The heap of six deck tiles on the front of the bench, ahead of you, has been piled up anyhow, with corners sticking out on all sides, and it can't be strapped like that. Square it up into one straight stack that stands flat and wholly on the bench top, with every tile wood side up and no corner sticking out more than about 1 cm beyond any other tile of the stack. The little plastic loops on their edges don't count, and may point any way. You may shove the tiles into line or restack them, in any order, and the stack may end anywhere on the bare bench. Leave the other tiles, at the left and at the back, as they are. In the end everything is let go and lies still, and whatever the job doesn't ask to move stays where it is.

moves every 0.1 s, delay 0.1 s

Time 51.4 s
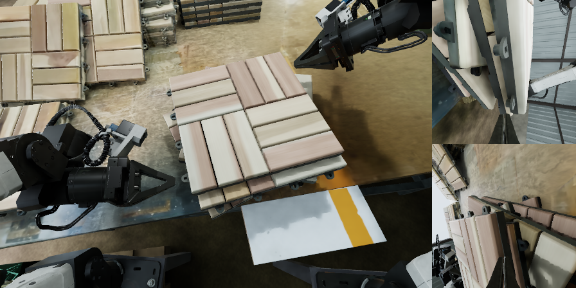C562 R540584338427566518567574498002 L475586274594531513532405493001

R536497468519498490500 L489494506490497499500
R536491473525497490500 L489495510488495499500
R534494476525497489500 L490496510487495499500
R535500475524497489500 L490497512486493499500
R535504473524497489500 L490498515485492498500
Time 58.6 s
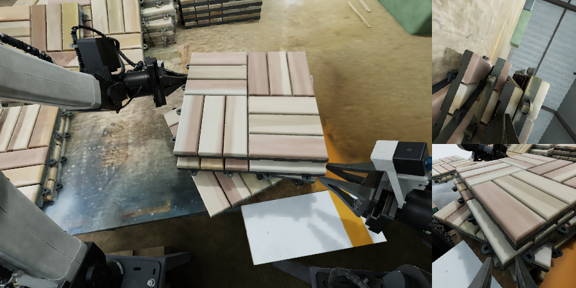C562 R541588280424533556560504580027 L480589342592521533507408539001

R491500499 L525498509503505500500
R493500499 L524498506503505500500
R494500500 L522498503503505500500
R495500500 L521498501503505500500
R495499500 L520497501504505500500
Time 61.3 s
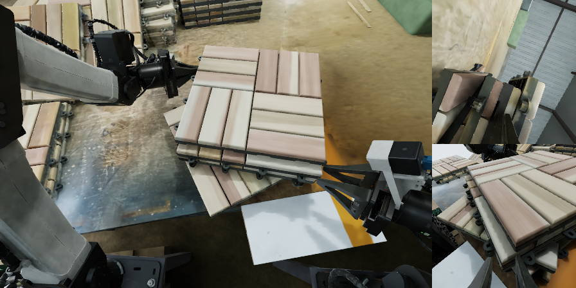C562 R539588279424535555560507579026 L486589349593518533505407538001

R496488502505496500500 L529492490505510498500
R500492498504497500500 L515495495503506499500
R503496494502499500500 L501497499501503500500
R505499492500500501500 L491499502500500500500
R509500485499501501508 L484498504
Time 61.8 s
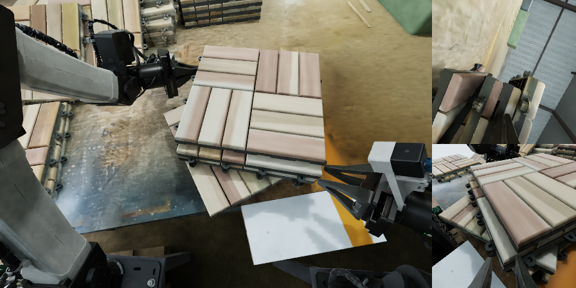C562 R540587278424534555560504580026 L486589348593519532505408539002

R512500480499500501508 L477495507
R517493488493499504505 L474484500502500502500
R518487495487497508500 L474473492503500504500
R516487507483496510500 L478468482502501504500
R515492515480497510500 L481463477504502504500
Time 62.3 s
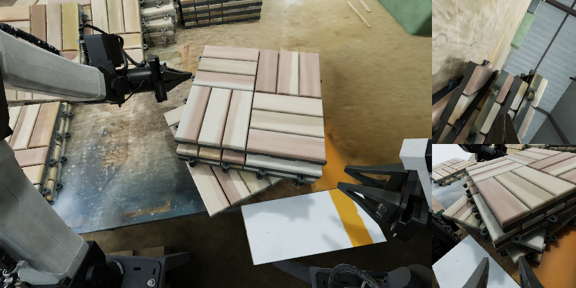C562 R549584279422535552560518578034 L478589345593522531506412547002

R512500521477498510482 L483471473502501504500
R511505526473499511482 L485483469499501504500
R510510531470501512481 L487493466497500503500
R511512536471502511490 L488497464496500503500
R508511525477502507500 L491496474
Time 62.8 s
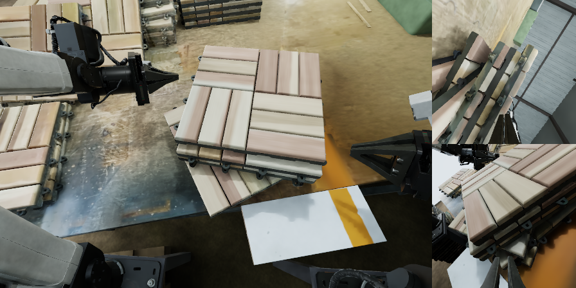C562 R554583292416537541554544571004 L472584333592526529508414551002

R508513526478503507500 L492495476499500502500
R507514529477503507500 L492496475500500502500
R506514526480502506500 L493496478
R506515529479502507500 L493496477500500502500
R506515531477502507500 L494498475499500502500
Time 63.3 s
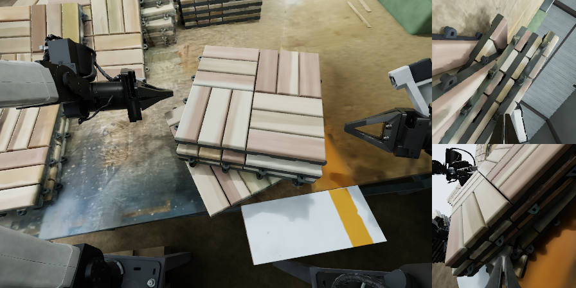C562 R556586304414537534551562560004 L470585325591529528509418556002

R506514526479501506500 L495497478
R504514527477501507500 L495500476499500501500
R502515527475502509500 L496502474499500501500
R501514522476501508500 L497501477
R498515522475501509500 L499502477500500501500
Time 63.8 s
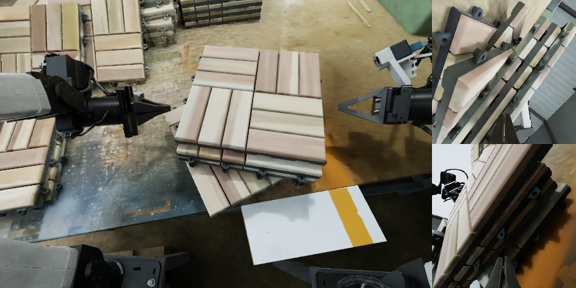C562 R558589319411537528546575548004 L469588315591531526509422563002

R497513521475502509500 L501503479500500502500
R497512523475502509500 L501504479
R495512518477502509500 L502505483500500502500
R494511513479502509500 L502504488
R494509509481502508500 L502504491502500502500
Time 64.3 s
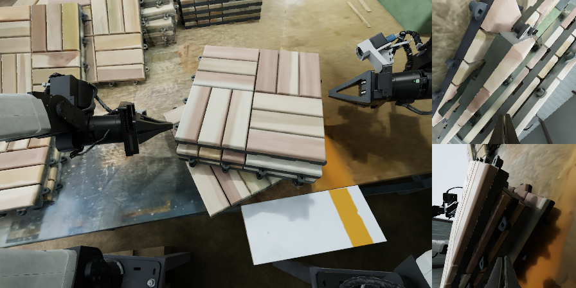C562 R557592330410536522542584534004 L471592306592532524508426567002

R494508507483502508500 L502503494503500502500
R495508505484501507500 L501501497504499503500
R496509504485501506500 L501499500505499503500
R496509503486501506500 L501499500505499503500
R496509502486501506500 L502500501505500503500
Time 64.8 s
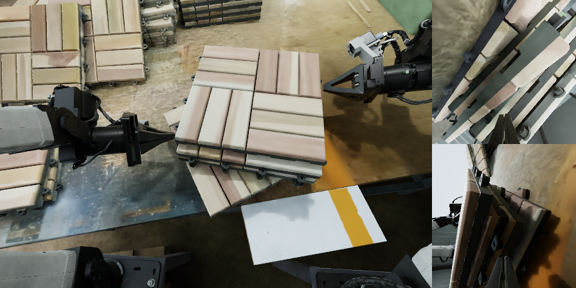C562 R556593335408535519539588526004 L472594303592532524507428569002

R495509503487501506500 L502501500504500503500
R496509500488501505500 L501499501505500503500
R497509497489501505500 L500498503505500503500
R498508496490501504500 L500496504505500503500
R498509496491501504500 L500496504506500504500
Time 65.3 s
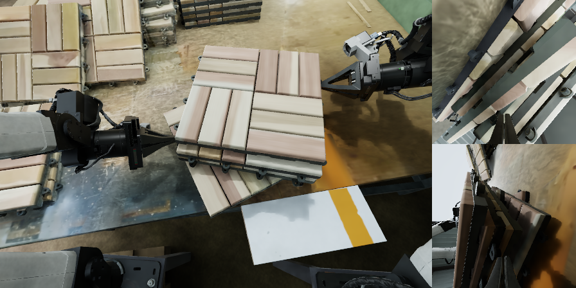C562 R555593336408534518537590522004 L472595301592532523507429570002

R499509496491501503500 L500496504506500504500
R499509496491501503500 L500496504506500504500
R499508497492501503500 L499498504504500503500
R499504497495501502500 L499501503502499502500
L499501502
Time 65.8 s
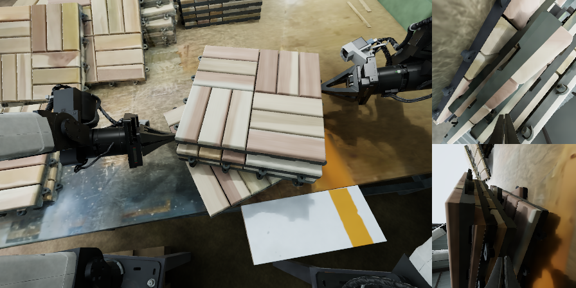C562 R555595335407533516535592515004 L472594302591533525508426567002

hold
hold
hold
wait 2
R496499500502499500500 L505501499501503501500
R491499500503497500500 L511502498502505501500
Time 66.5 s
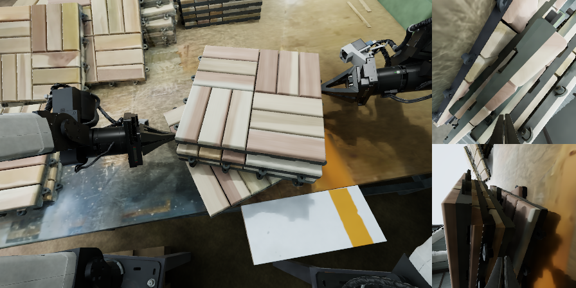C562 R555595335407533517535593514004 L472594302591533525509426567002

R488499500503497499500 L512502498503506501500
R487499501504496499500 L510502500503505501500
R488499501503497500500 L505502499501503500500
R490498501504498501500 L503502498499502499500
R486496501503497502500 L502501497498502498500
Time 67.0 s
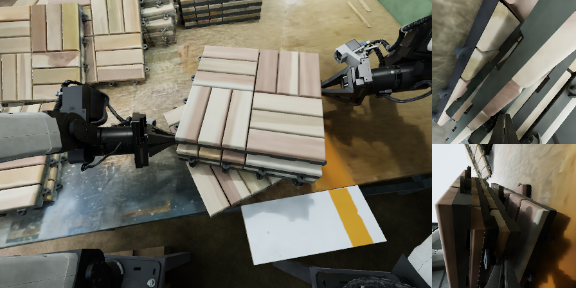C562 R552595335406532514534593515004 L476594301592534520513425565002

R482494501503497503500 L504501494497502497500
R480493501503496503500 L504501493496502497500
R478491501503496504500 L505500492496503496500
R474492504502496504500 L505500485496503497500
R470493507501495504500 L505500479496503497500
R464494511500494504500 L506500470496504497500
R459495514499493503500 L506501464495505497500
R458497513498492503500 L507500463494505497500
R457500511497492504500 L508500463493505496500
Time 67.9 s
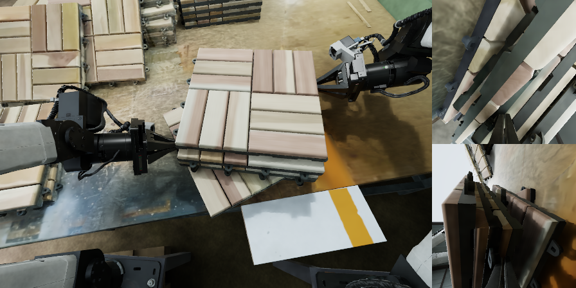C562 R548594338406533512534593515003 L476594296591535521515424563002

R457502508496492504500 L509500464493506496500
R457502505494492504500 L510501464492506495500
R456503504494492503500 L511501464492506495500
R454504502493492503500 L511501463492506495500
R453505501493492503500 L512500464491506495500
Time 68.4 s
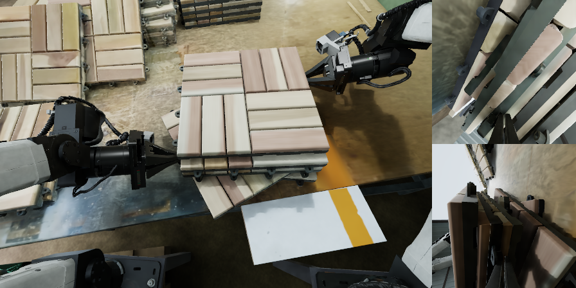C562 R542593342406532509533594513003 L477594288591536519517423561002

R452506500493491503500 L513500465491507495500
R450507499493491503500 L513500465492507495500
R450507497492490502500 L513500467492506495500
R455507494493491502500 L511500473492505495500
R456507493493491502500 L510500477492505495500
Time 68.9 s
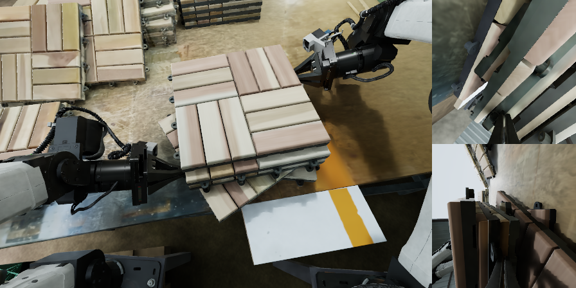C562 R535593345405532505532594511003 L480595280592535515519423561002

R459507491492492502500 L509499481493504495500
R458508491492492502500 L508499481493504495500
R458508490492492502500 L508499482494504496500
R459508490493492501500 L507498485495503496500
R459508490493491501500 L507498486495503496500
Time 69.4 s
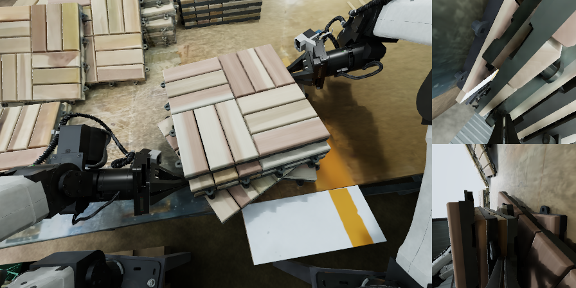C562 R531593346405531503531595508003 L482595276593534512519424563002

R459508490494491501500 L507498486496503496500
R463508490494492501500 L506498490496502496500
R467508488494493501500 L504498493497502496500
R469508488494493501500 L503497496497502497500
R470508488495493501500 L503497496497502497500
